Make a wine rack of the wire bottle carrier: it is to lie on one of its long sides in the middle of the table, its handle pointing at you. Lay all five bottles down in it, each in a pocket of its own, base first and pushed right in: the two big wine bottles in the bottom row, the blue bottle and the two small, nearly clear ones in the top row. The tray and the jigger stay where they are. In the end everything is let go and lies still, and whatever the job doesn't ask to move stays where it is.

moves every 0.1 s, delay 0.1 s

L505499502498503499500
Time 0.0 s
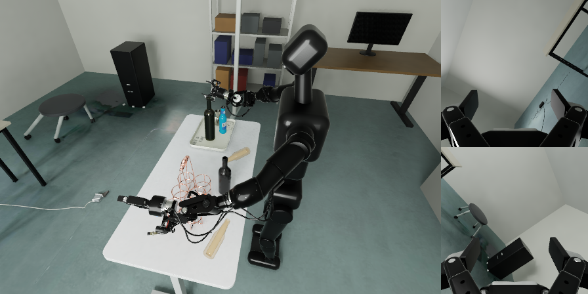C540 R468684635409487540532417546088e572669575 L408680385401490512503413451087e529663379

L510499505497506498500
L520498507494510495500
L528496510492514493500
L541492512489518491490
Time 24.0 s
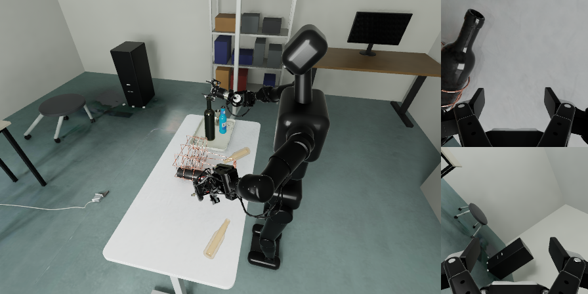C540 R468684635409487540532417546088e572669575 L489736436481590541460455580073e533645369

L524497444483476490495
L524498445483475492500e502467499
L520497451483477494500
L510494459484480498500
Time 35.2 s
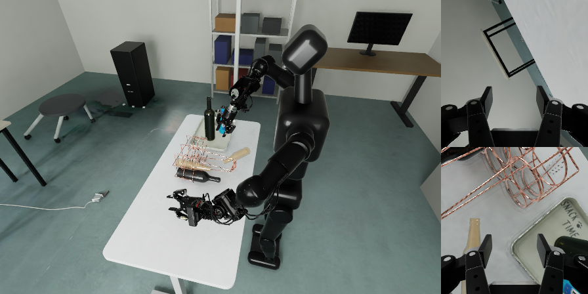C540 R501714529466594492439484577061e561624572 L442722414411530534490415551057e531654372

R532555473502501481500e467517463 Le506505495
R524545478503502485500 Le507506495
R519539481503502488500 L502504497
R513528488502502491500
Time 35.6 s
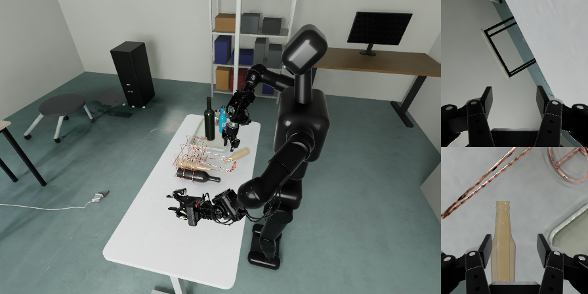C540 R513734520489599496440496580061e550630560 L442722414411530533490415551057e532655372

R509519492501501494500 L499498501
R503509496e494499486
R502504498e497496491
R498499499
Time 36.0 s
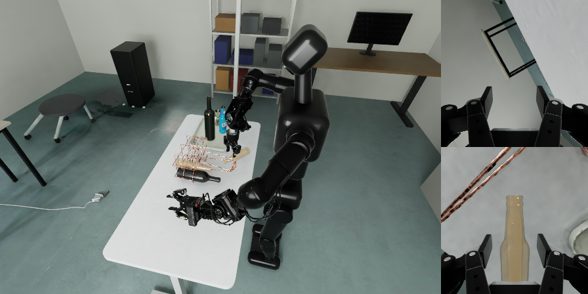C540 R517741518497600498441500581061e546634553 L442722414411530534491415551057e532655371

hold
hold
hold
R499506499
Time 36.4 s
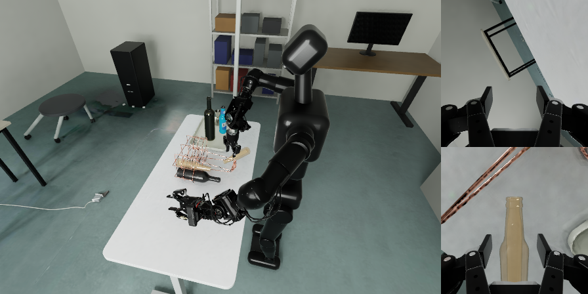C540 R516741518496600498441499580061e546633552 L442722414411530534491415551057e533655371

R499513499
R500523499
R500530499e493515483
R501524498e494509483
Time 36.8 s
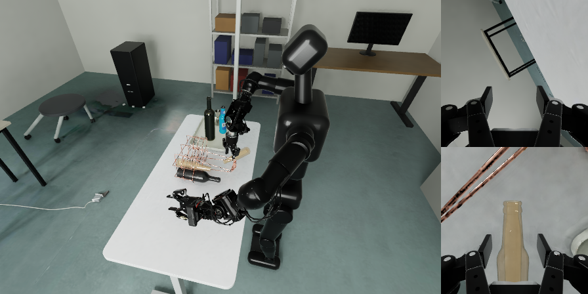C540 R515747518496600498441499581061e545637551 L442722414411530534491415551057e533655371

R500514497
R500508498
R502506500
R501503500500500500460
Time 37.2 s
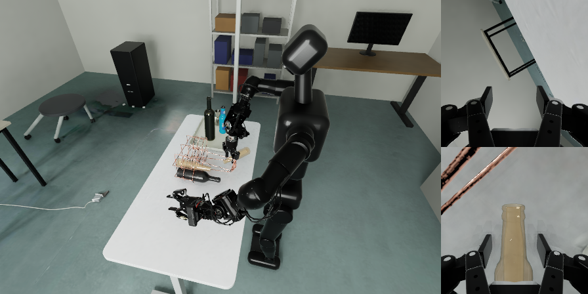C540 R515753517496600498441499581061e544640547 L442722414411530534491415551057e533655371

R501502500500500500460
R500501500500500500460
R500501500500500500470e499498496
R500501500500500500470
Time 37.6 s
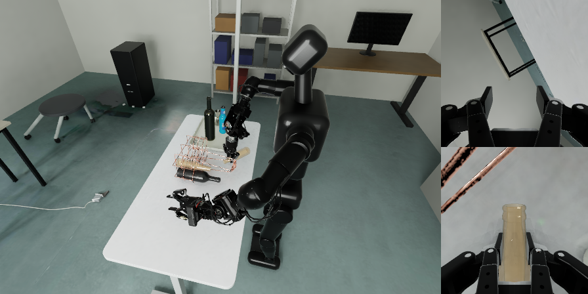C540 R515753517496600498441500581031e543640546 L442722414411530534491415551057e533655371

R500500500501500500470
hold
hold
hold
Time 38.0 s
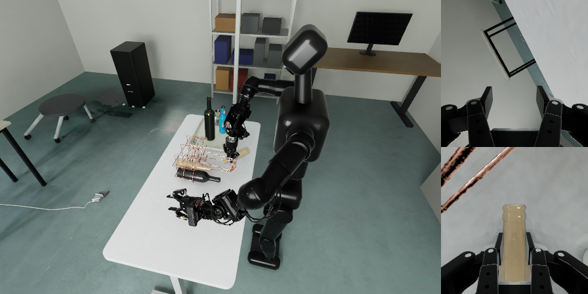C540 R515753517496600498441499581031e543639546 L442722414411530534491415551057e533655371

hold
R500493500
R500485500
R500473504498496502490
R500466507497493503490
R501464511494484507490
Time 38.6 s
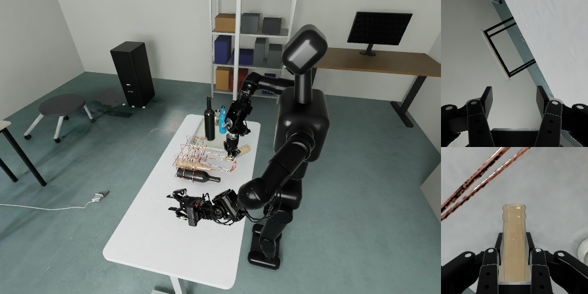C540 R516746517496600496437500578031e545633548 L442722414411530534491415551057e533655371

R502464512492475511490e519460525
R505468508494472510490e518464518
R502469500496470511490
R500474490496469511490
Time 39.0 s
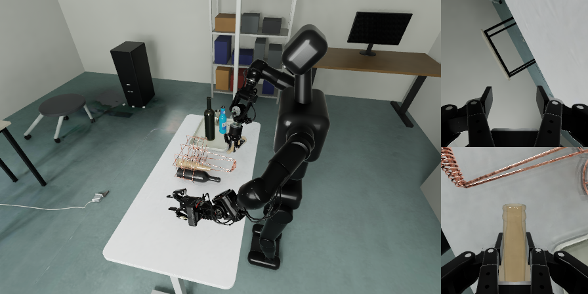C540 R517734519486598483413496549031e550620556 L442722414411530534491415551057e533655371

R500478487498470510490
R498481482499469511490
R498484480499469512490
R498487478500469511490
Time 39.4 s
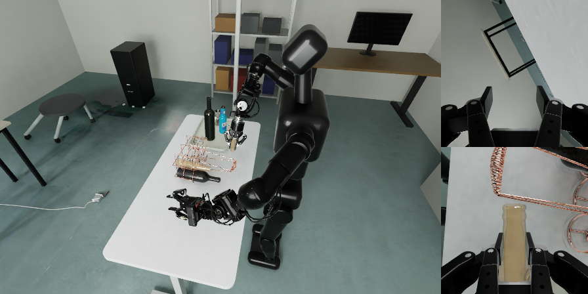C540 R517725513481594472402482504031e553613556 L442722414411530534491415551057e533655371

R499489476501469511490
R498490475501469512490
R498492475500469513490e497499493
R497495475500469513490e496503494
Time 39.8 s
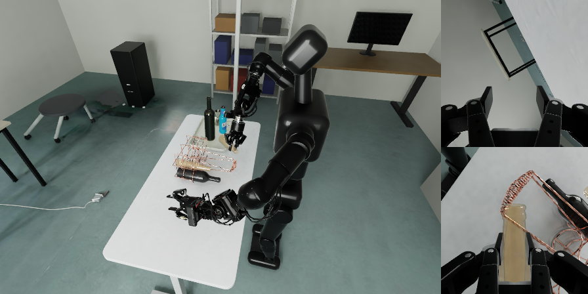C540 R516721502480591464415466460031e553611552 L442722414411530534491415551057e533655371

R496497473500469512490
R495501473499470512490
R495504473497470512490
R495509478496474510490
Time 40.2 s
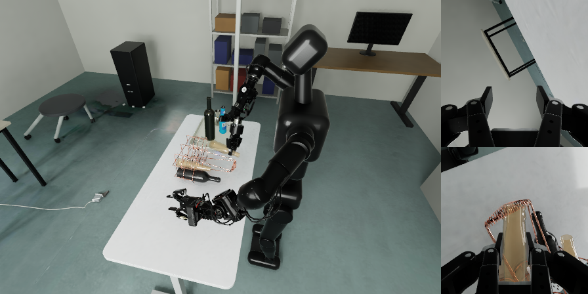C540 R515720491483587454450452428031e550613548 L442722414411530534491415551057e533655371

R494511483496478507490
R495509490497485504490e494520504
R495506494498491503490e496517507
R497503498498497501490
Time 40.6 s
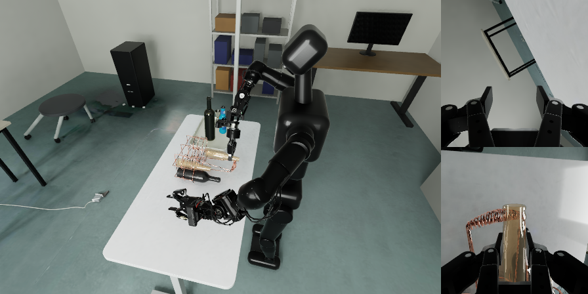C540 R513723485489584446478445419031e547620547 L442722414411530534491415551057e533655371

R498500499
R499498499
R498498499
R498498499
R499498499
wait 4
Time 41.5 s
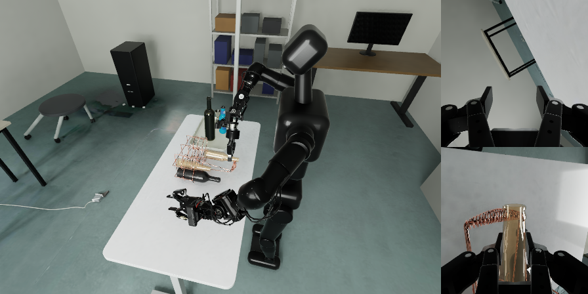C540 R513724484490583445479444420031e546622548 L442722414411530534491415551057e533655371

R493503501
R487506502
R479507504
R474508506501500501490
R466507509501501502490e496522500
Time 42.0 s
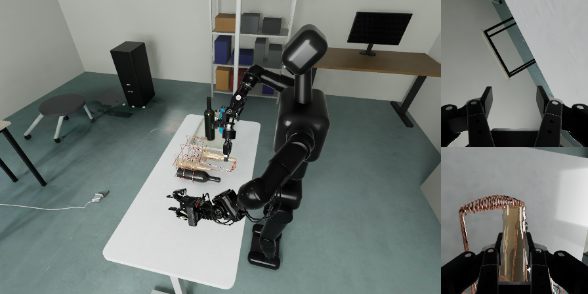C540 R506725485489582444479443420031e545626547 L442722414411530534491415551057e533655371

R464506509501502502490e496525500
R463506509501503503490
R465506508501502502490
R470505505501501502490
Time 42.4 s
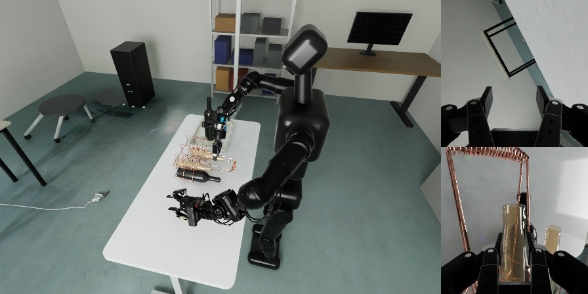C540 R491726489485583446479444420031e544634546 L442722414411530534491415551057e533655371

R473505504
R483505502501500501490e499521494
R488504502e500516498
R495503500
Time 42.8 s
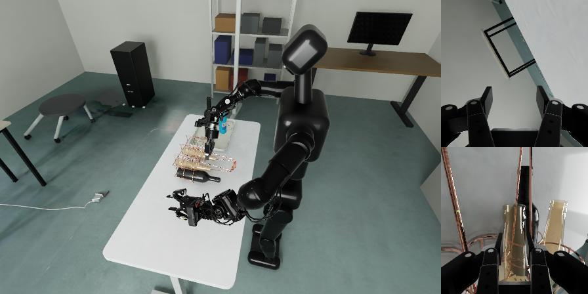C540 R481727491482583447479444420031e542642542 L442722414411530534491415551057e533655371

R496503501
R499502499500500500516
R500501500500500500516
R501501500500500500513
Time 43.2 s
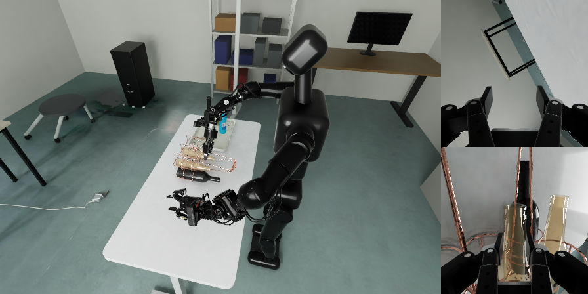C540 R479727491481582447479444420037e542644541 L442722414411530534491415551057e533655371

R502502500
R502502500
hold
hold
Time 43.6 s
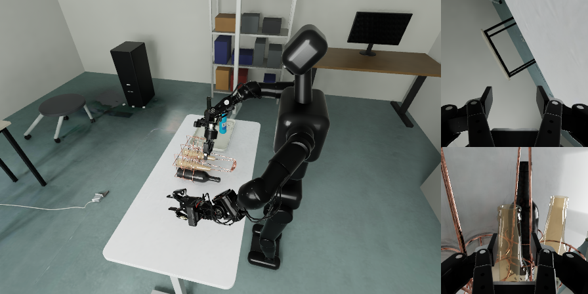C540 R480728491482582446479443420045e543644541 L442722414411530534491415551057e533655371

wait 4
R501493505
R503487509
R503478516498505501512
R504473521495509501512
R505477528489519501510
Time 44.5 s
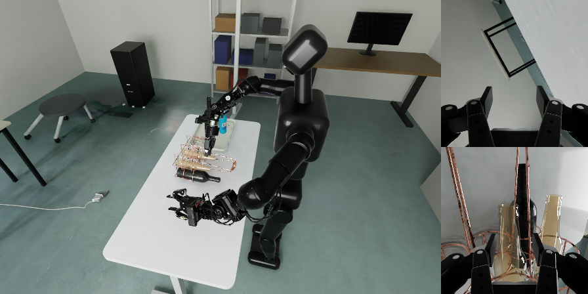C540 R481722495479581446476442422053e544638548 L442722414411530534491415551057e533655371

R504484531484528501500
R509491535483530499508e532499553
R509493536483531500506e535506548
R510497536483532499509
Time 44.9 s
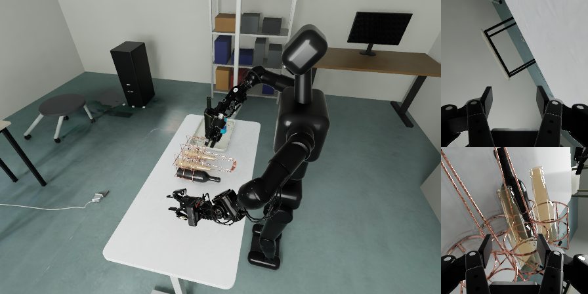C540 R482715507456568442452427451063e554633567 L442722414411530534491415551057e533655371

R512499536483531498507
R511499535483531499510
R511500536483531499507
R513502535482530499509
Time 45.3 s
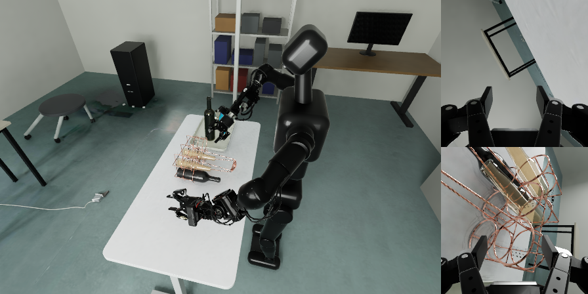C540 R485714522431555453439421496074e566637580 L442722414411530534491415551057e533655371

R513502536482530499506
R514503536481530499509
R514503535481530500506
R514504534481529500505
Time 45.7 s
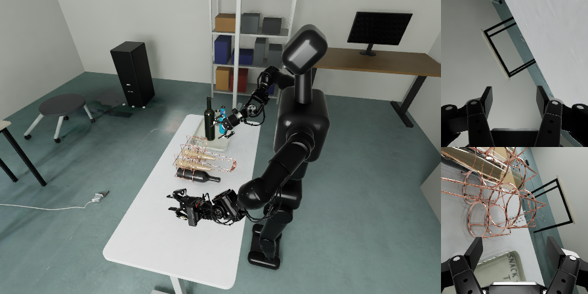C540 R489713537414544474448426543084e577644586 L442722414411530534491415551057e533655371

R514504533480528501500e528529506
R512503532479528503500e530533504
R516509534478528502500
R514508531477526503500
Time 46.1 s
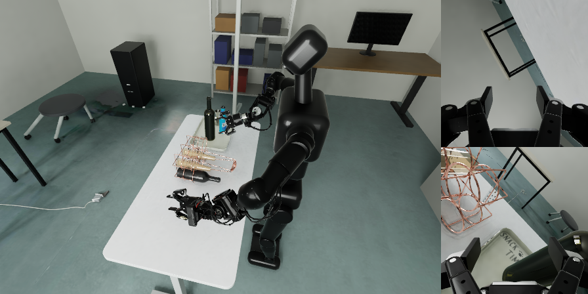C540 R492711551407536499478443579087e588656588 L442722414411530534491415551057e533655371

R514512531476527503500
R512515528476526504500e543562466
R509516524475525505500
R505515518477521505500
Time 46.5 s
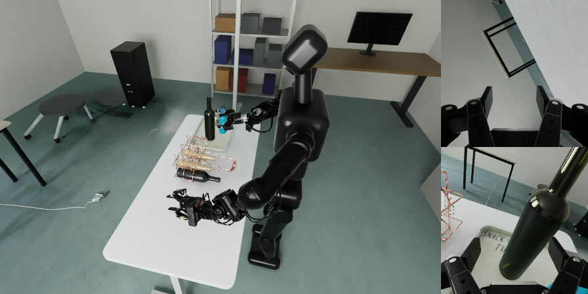C540 R495711565408531524515472595087e605677580 L442722414411530534491415551057e533655371

R500511513480518506500
R498507508486513505500e504530463
R498506503490509504500e502522470
R500506499494504502500
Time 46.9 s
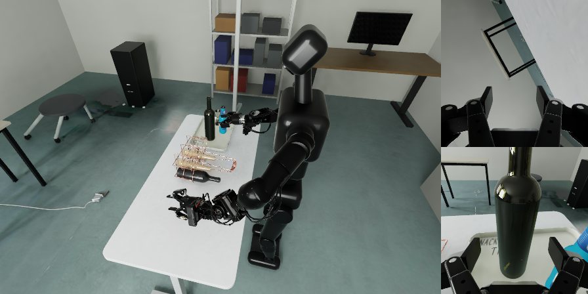C540 R495714571412531537538496593087e609691566 L442722414411530534491415551057e533655371

R500504498
R501502500
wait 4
R494503503
R488505505
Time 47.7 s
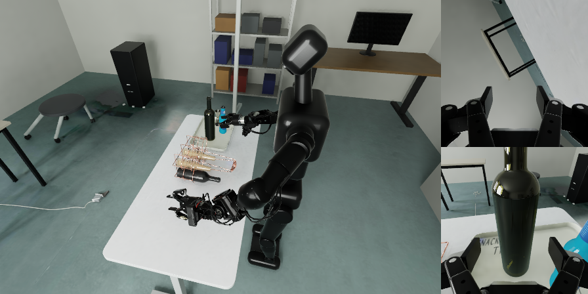C540 R494715571413531538540499592087e609693563 L442722414411530534491415551057e533655371

R480506509e484508488
R475507511e480509485
R474510511
R473509510
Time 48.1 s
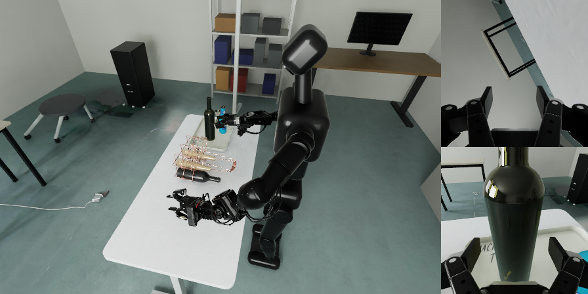C540 R486718575413531538540499592087e603695560 L442722414411530534491415551057e533655371

R477505509
R483504507e483502493
R491502503499501500460e491502493
R497502499499501499460
